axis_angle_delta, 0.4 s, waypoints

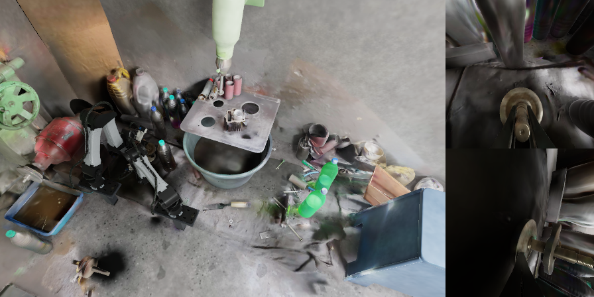R 295 169 25, 73 45 -50, 49 17 86, 0. L 367 182 129, 73 -9 -68, -15 -99 -3, 17. Camera -377 -610 1354, 56 21 -80, 34 -94 -1

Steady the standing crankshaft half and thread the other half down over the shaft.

right position: -0.5 -1.4 -1.9; rotation: -0.82 0.57 -0.12 4.4
left position: -1.7 0.2 -2.1; rotation: 0.37 0.93 -0.01 1.9; gripper: 0.0
